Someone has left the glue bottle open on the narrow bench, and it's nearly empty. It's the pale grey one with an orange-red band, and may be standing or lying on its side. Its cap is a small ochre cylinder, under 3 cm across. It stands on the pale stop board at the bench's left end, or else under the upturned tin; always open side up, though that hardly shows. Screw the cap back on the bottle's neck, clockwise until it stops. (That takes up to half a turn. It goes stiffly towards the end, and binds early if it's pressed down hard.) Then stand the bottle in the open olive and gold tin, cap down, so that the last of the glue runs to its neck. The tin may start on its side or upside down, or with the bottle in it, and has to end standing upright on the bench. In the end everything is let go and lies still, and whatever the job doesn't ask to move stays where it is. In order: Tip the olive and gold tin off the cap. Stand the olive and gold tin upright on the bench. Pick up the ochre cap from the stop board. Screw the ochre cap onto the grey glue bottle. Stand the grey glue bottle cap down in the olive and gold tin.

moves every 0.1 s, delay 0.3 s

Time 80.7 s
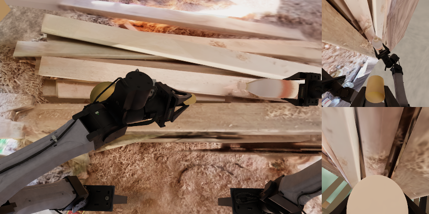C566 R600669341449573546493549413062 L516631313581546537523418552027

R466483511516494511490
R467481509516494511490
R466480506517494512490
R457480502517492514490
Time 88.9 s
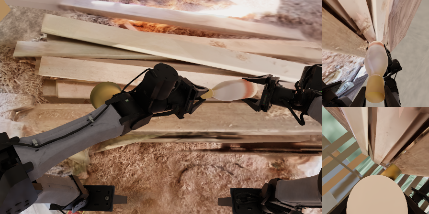C566 R563657336419533548490573432062 L529637321581547535524419554027

R497498499 L504502503
R497498499 L504502503
R497498499 L504502503
R497498499 L503501503
R496497498 L503501503
R496497498 L503501503
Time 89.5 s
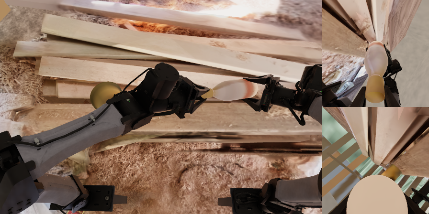C566 R563658337419534549490572432062 L530638321581547535524419554027

R496497498 L503501503
R496496498 L503500502
R496496498 L502500502
R496496498 L502500502
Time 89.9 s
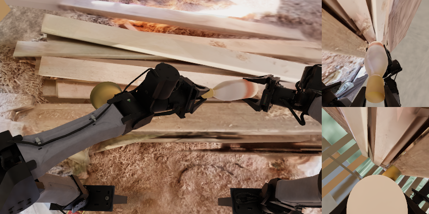C566 R563658337420535549490572431062 L530638321581547535524419554027

R496496498 L502500502
R496496498 L502500502
R496496498 L502500502
R496496498 L502500502
R496496498 L502501502
R495496497502498502490 L502500502
R495496497501498502490 L502500502
R495496497501498502490 L501500502
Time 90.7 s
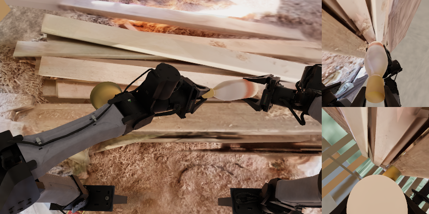C566 R564658337420535549490572432062 L530638321581547536524419553027

R495496497502498502490 L501501502501499500514
R495496497502498502490 L501501502501499500508
R495496497502498502490 L501500501
R501498499 L499499496
R506501500 L498497495
R506502500 L498498495
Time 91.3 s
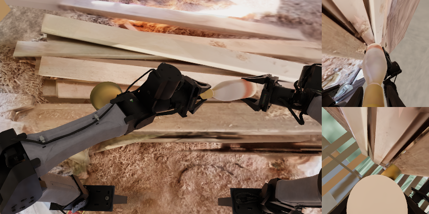C566 R561657336418533546490572432062 L531639323580547538523418552035

R504502500 L498498496
R504501501 L499498496
R505500502 L500498495
R504501502 L500498496
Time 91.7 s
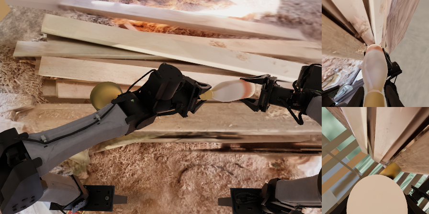C566 R561657336417532546490572432062 L531639323580546538523418552035

R503501502 L500498496
R501501501 L499498497499500500495
L499498498499500500495
L499499498499500500494
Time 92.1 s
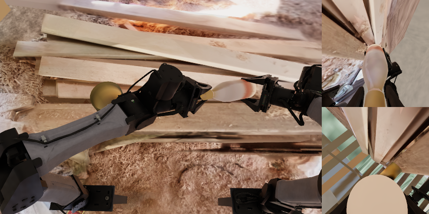C566 R562657336418532547490573433062 L531639322580546538523418552035

L498498498499500500494
R501502500 L498498498499500500494
R501502500 L498498498499500500494
L499499499499500500495
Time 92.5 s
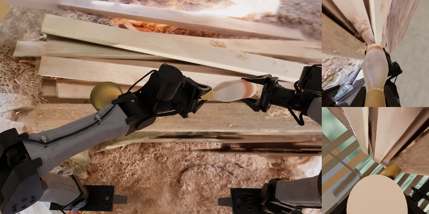C566 R562657336418532547490573433062 L532639322580546538523418552028

L500499500499500500495
L502500501500500500507
L504501502
L506502503
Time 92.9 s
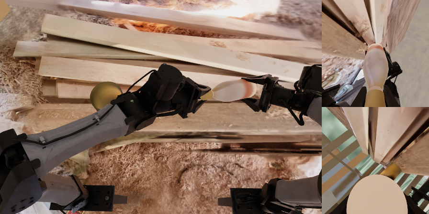C566 R562657336418532547490573433062 L531639322580547538523418553027

L507503503
L507503503
L507503503
L507503503
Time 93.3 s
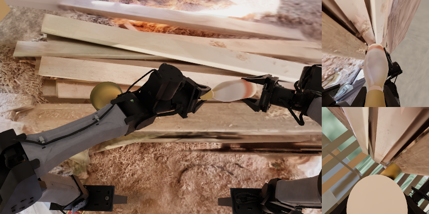C566 R562657336418532548490573433062 L531638322580547538524419553027

L507504503
L507503503
L505502502
L504500501
L503499501
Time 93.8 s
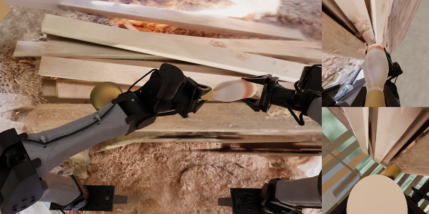C566 R562657336418532548490573433062 L532639322579548537524419553027

R498500499 L503499500
R498499499 L503499500
R498499499 L502499500
R498499499 L501499499
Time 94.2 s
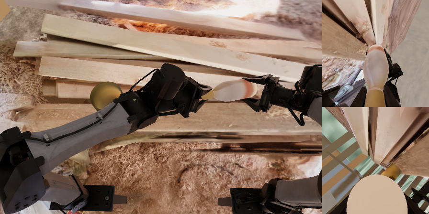C566 R562657336419533548490573433062 L532640323579548538524419553027

R498499499 L501499499
R498499499
R498499499 L501499499500501499514
R498499499 L500499500500500499509
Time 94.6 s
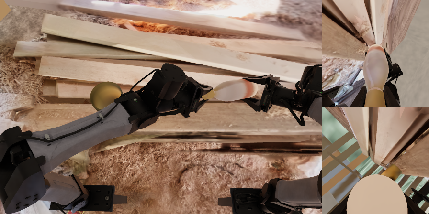C566 R563657336419533549490573433062 L532639323579547538523418553027

R498499499
R498500499 L495506502
L495505503
L495505503
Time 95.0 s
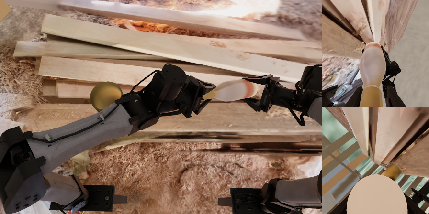C566 R563657336419533549490573433062 L534638322581545537522417551037

L496505501
L496504498
L495502496
L494501495
L493499494
L492499495
L492499495
L492498495
L492498495
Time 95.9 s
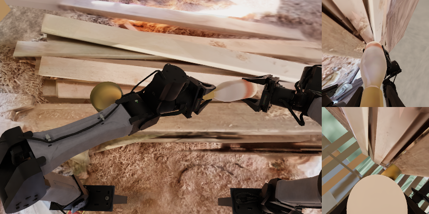C566 R562657336419533548490573433062 L534638322581545537522418552036

L493498495
L493498495
L493499496
L495500497
L498502499
L499503500
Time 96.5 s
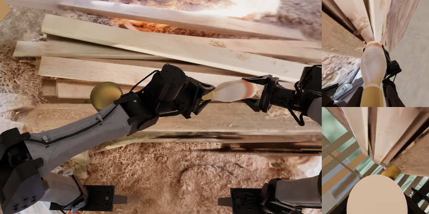C566 R562657336419533548490573433062 L533637321581546537522418553036

L500503500
L500503500
L499503500
L499503500
L500503500
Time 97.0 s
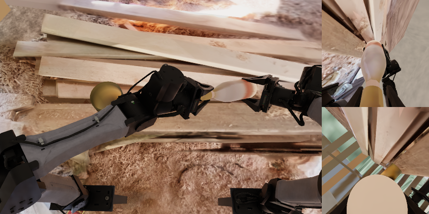C566 R562657336419533548490573433062 L532637321581546537522418553036

hold
hold
hold
hold
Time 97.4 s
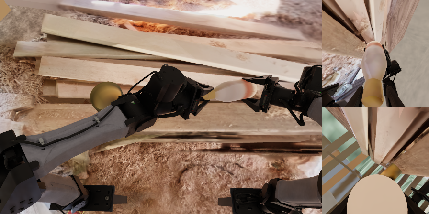C566 R562657336419533548490573433062 L532637321580546537522418553036

L500502499500501500495
L500502499500501500495
L500502499500501500491
L500501499500501500491
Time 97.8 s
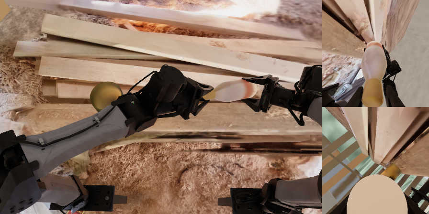C566 R562657336419533548490573433062 L532637321580546537522418553035

L500500500500501500491
L501500500500501500491
L500500500500500500495
L500500500500500500495
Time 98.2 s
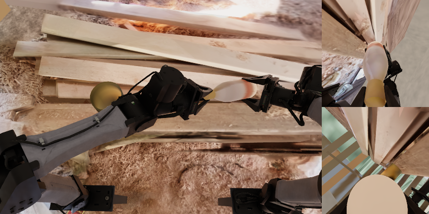C566 R562657336419533548490573433062 L532638320580547537523418553027

L500500500500500500495
L500500500500500500506
L502501501
L504502502
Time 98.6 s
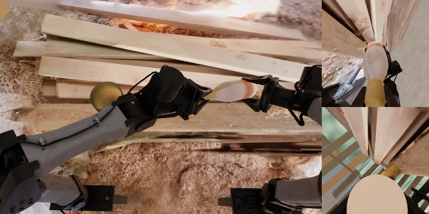C566 R562657336419533548490573433062 L532638320580547537523418553027

L506503503
L507503503
L507503503
L507503503
L507503503
L507503503
L507503503
L506502502
R497498500 L505500501
R496497499 L503499500
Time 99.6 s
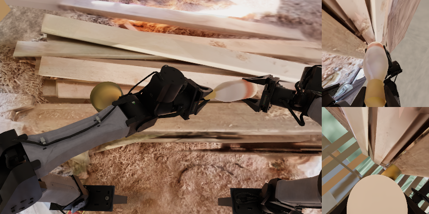C566 R563657336419534549490573433062 L532639321580547537523418553027

R495497499 L503499500
R495497499 L503499500
R495497499 L503499500
R496497499 L503499500
R495497499 L503500500
R495497499 L503499500
R495497499 L502499500
R495497499 L502500500
R495497499 L502500500
R495497499 L502500499
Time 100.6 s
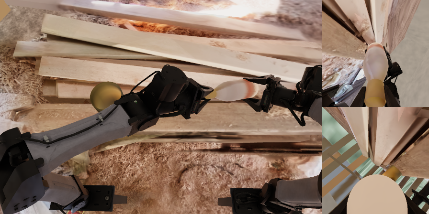C566 R564658337420534550489573433062 L533639322580547538523418553027

R495497499 L501499499
R495497499 L500498499
R496497499 L500498499511506504500
R496497499 L500498499522512509500
R496497499 L500499499531517514500
R496497499 L500498499537520516500
R496497499 L500499498539522518500
R496497499 L500499498541523518500
R496497498 L500499498542523519500
